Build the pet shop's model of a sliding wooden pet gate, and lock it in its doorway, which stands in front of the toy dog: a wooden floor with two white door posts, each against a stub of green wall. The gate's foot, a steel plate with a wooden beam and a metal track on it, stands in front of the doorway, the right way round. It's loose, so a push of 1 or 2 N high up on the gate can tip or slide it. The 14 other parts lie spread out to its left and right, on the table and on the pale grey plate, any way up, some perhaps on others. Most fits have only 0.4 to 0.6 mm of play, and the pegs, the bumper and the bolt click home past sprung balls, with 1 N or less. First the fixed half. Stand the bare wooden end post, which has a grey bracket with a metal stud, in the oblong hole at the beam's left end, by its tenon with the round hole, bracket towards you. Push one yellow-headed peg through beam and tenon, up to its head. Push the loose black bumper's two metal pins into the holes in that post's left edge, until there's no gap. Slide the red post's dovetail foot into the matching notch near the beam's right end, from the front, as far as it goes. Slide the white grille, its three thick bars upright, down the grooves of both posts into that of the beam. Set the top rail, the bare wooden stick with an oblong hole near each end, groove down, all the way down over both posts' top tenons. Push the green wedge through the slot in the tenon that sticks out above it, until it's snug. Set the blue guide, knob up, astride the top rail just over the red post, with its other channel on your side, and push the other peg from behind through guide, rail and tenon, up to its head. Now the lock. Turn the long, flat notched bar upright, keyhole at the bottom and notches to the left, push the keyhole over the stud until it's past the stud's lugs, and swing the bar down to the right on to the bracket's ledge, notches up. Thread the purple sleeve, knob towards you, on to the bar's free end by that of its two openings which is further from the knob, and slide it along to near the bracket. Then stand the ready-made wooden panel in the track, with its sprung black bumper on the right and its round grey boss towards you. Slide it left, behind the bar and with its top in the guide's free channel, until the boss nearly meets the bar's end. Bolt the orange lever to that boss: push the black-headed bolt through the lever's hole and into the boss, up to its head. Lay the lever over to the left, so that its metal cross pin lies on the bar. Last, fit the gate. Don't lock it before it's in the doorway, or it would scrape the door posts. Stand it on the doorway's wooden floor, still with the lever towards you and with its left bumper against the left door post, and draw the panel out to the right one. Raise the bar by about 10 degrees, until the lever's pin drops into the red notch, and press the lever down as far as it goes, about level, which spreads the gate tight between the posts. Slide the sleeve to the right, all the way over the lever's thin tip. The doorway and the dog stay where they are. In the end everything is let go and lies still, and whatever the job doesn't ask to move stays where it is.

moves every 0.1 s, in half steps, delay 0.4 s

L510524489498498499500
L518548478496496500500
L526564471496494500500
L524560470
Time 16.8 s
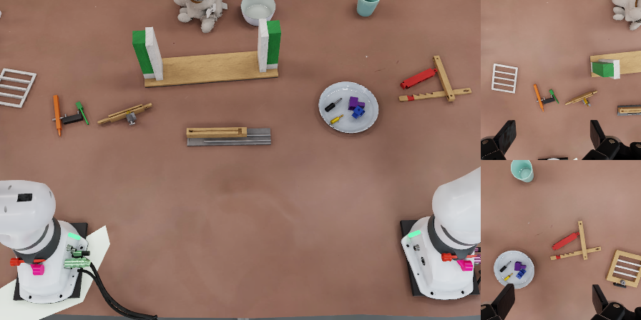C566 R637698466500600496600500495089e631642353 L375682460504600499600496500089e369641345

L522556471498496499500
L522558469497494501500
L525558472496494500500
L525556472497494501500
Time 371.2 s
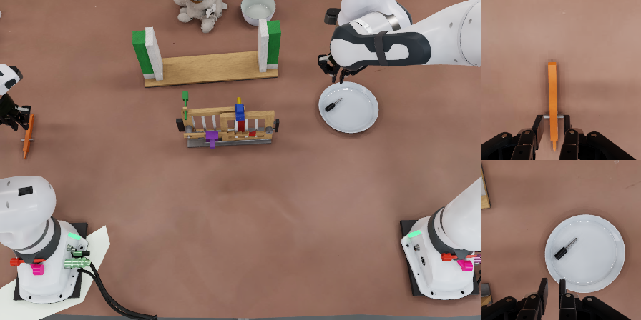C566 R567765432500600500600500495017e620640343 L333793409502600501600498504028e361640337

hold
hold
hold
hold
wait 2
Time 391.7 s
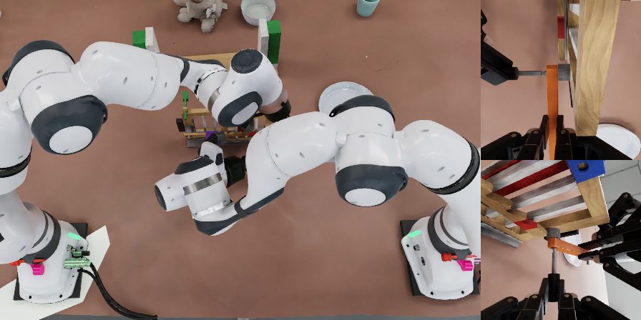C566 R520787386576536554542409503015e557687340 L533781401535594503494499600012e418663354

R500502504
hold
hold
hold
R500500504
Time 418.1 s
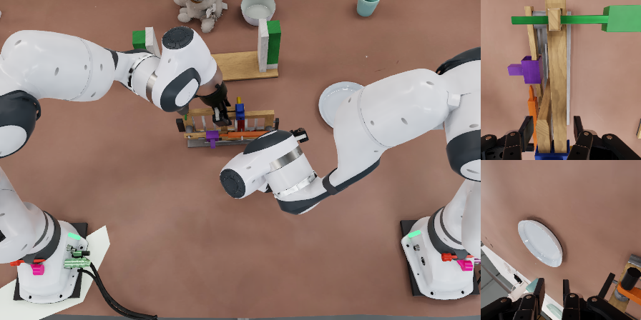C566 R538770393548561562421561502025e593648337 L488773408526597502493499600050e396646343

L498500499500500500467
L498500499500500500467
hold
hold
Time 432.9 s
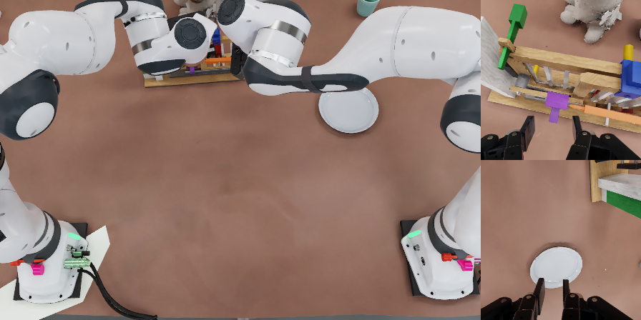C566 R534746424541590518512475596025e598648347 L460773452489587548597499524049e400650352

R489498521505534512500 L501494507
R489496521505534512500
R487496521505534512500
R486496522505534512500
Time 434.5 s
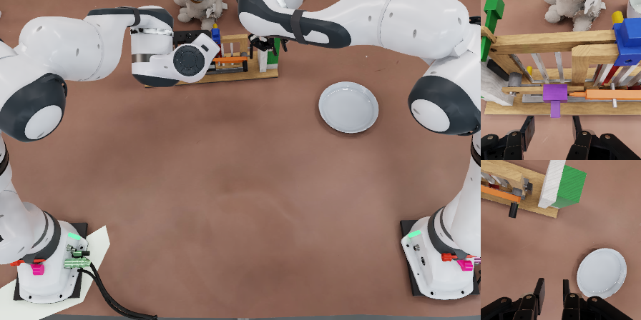C566 R525743441521598502594480529025e593655358 L460778451490584554599505511049e401651352

R485496521503536508500
R486498522502536510500
R482500522502536510500
R482502522500536509500
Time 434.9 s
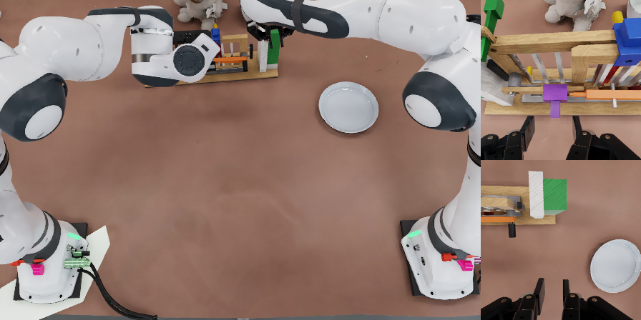C566 R522743446515599499599485503025e592657361 L460778451490584554599505511049e401651352

R478508525501536507500
R474510525501536507500
R469514522500536509500
R469516522498536508500
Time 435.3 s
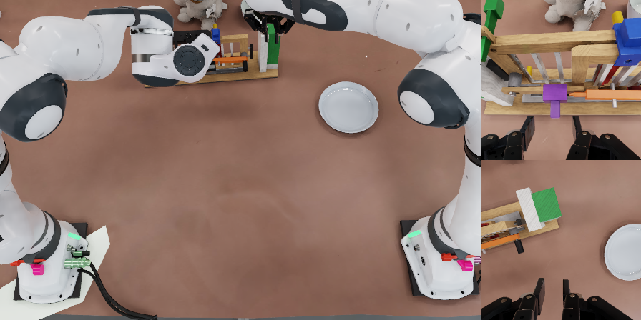C566 R519743450508600497597492476025e591659363 L460778451490584554599505511049e401651352

R468518524498536508500
R463520524498536508500
R464520522500536509500
R468520524498536508500
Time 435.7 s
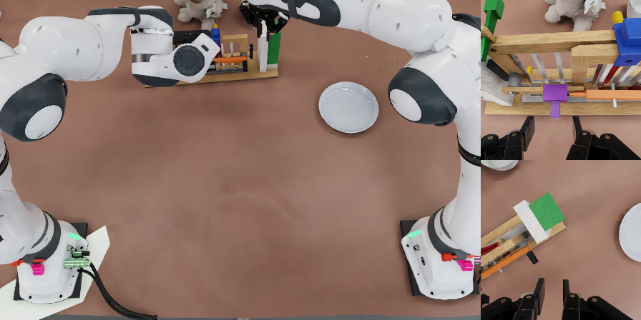C566 R514746455501600495587496451025e589663367 L460778451490584554599505511049e401651352

R470520523498536508500
R472518524498536508500
R477518524498536508500
R479516523495536509500
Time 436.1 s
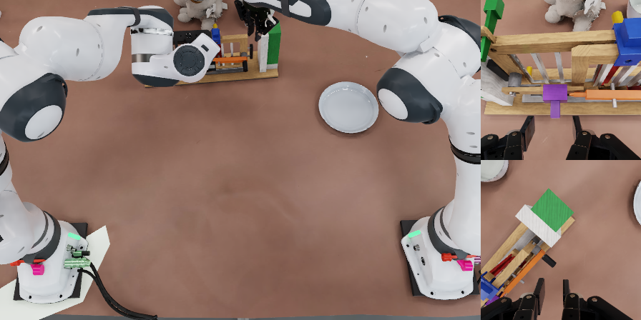C566 R507751459494600494570500429025e586668370 L460778451490584554599505511049e401651352

R483514525495536509500
R485514526495534509500
R490506515498520504500
R492506512498518504500
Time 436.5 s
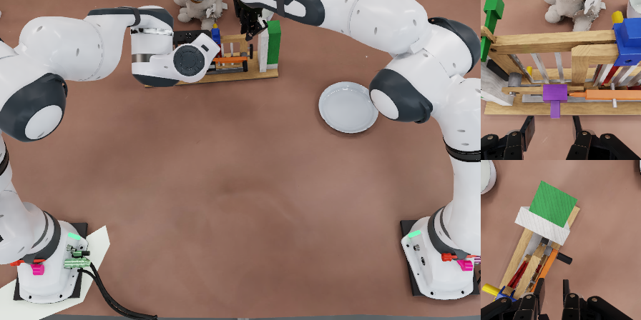C566 R502755464487599494549501413025e584672373 L460778451490584554599505511049e401651352

R493506514497522505500
R492508516499522506500
R496506512498512504500
R495502506499510502500
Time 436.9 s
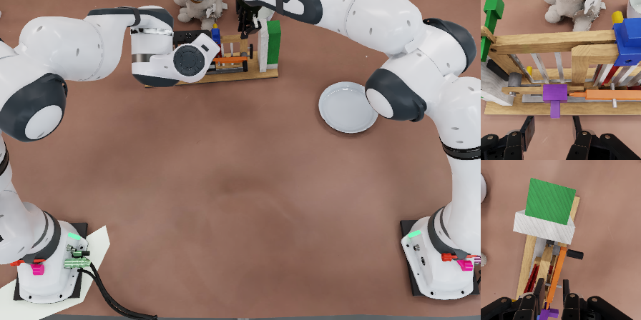C566 R500758467482598494531500405025e584675375 L460778451490584554599505511049e401651352

R495502511498514504500
R495506515500518504500
R494508512497518505500
R496504507498512504500
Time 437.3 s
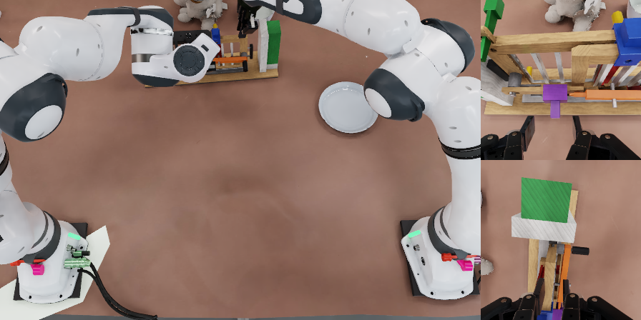C566 R498759469479598495520499402025e583676375 L460778451490584554599505511049e401651352

R498500504
R500498504
hold
hold
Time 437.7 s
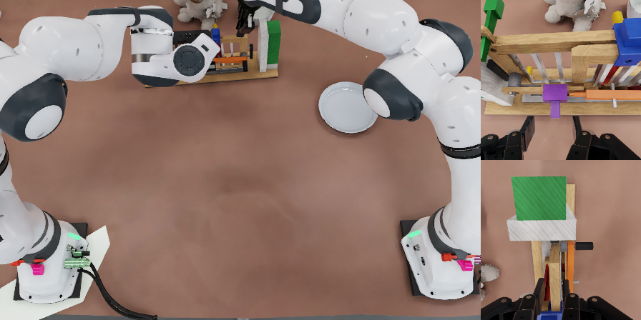C566 R497761471476597495509498400025e583676376 L460778451490584554599505511049e401651352

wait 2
R495516497504498502507 L500500500500500500474
R488534494507496504507 L500500500500500500474
R488538494505498503505 L498514508500500500476
R494522495 L497524514498500499487
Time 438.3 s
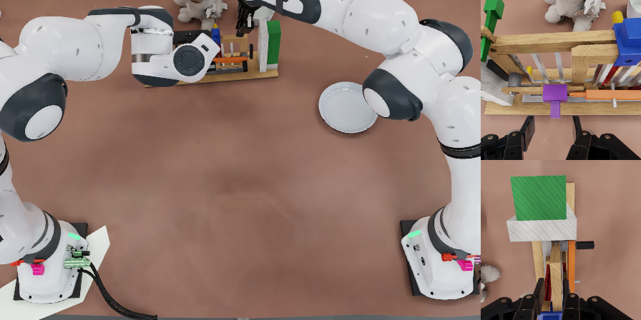C566 R497761472475597496508498400025e583677376 L460778451490584554599505511049e402651352

R500504500 L498530517
R499506502 L499520515
R496508498 L501510507
R496508500 L499508506
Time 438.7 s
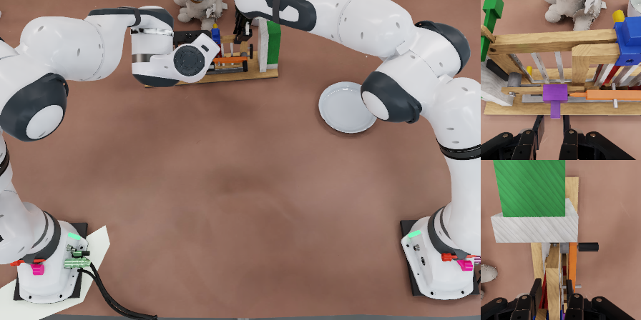C566 R495767471474597499510501400032e582677375 L460781452490584553599505511023e402652353

R497506501 L498510508
R497508501 L497512510
R497510501 L499512511
R496508500 L498510508
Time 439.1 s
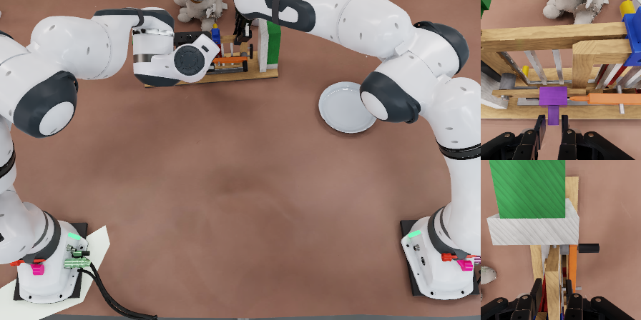C566 R495768471474597498510501400031e582677375 L460784454490584553599505511023e405655356

L500504504
hold
hold
hold
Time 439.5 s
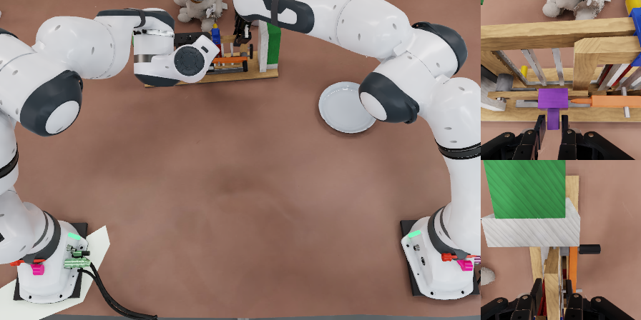C566 R495770471474597498510501400031e582678376 L459787456490584553599505511023e406656357

R500500500500500500469 L500498500500498500476
R500500500500500500469 L500498500500498500476
R500500500500500500471 L498500499500500500479
R500500500500500500481 L498500499500500500485
R500500500500500500485 L498500499500500500485
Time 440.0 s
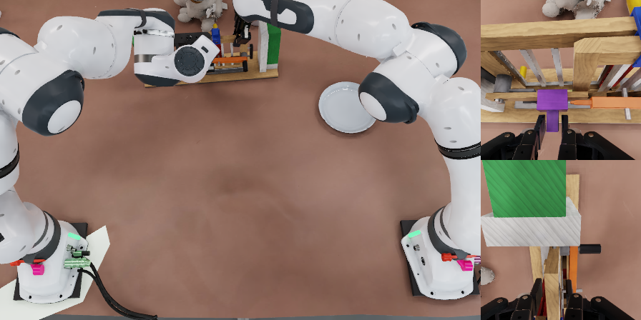C566 R495770471474597498510501400029e581678376 L459787456491584553599504511021e406656357

R500500500500500500485 L500500500500500500485
R500500500500500500485
hold
hold
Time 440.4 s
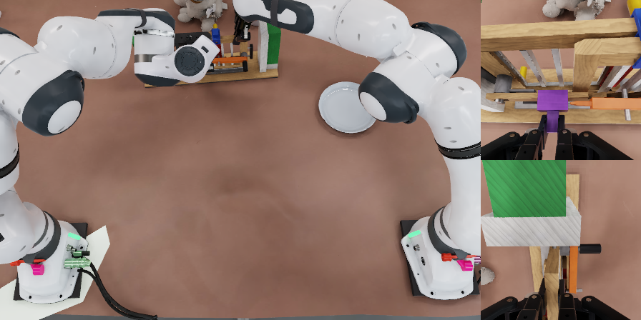C566 R495770471474597498510501400015e582678376 L459787456490584553599504511015e406656357

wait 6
R508500502
R514500503
R515500501
R515500501
R513500500
R515500501
R516500499
R513500500
R512500499
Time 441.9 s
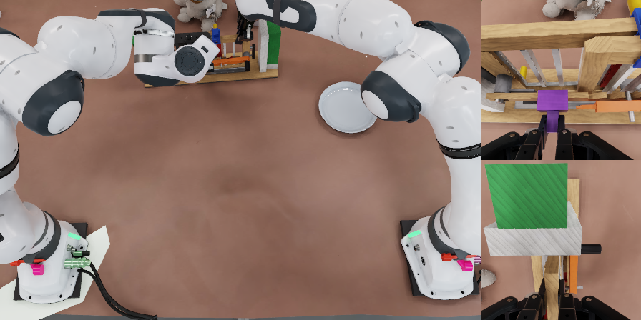C566 R497770471474597498510501400015e583677376 L459787456490584553599504511015e406656357

R512500499
R509500500
R507500499
hold
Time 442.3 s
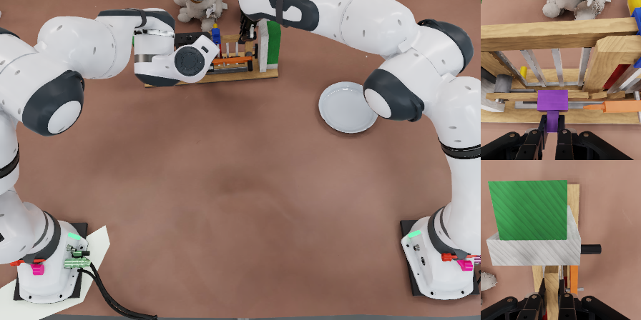C566 R499770471474597498510501400015e583676375 L459787456490584553599504511015e406656357

hold
hold
R503500499500500500514
R503500499500500500509
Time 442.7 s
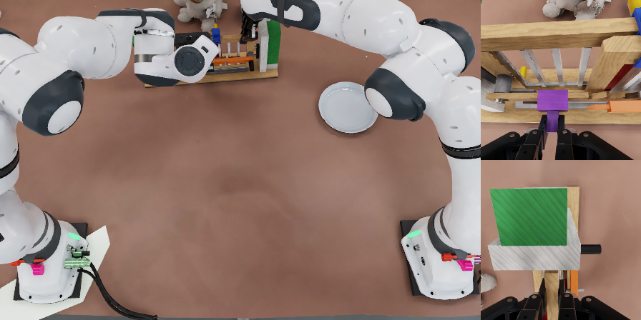C566 R500770471474597499510501400015e584675375 L459787456490584553599504511015e406656357

R503500499500500500509
hold
hold
hold
hold
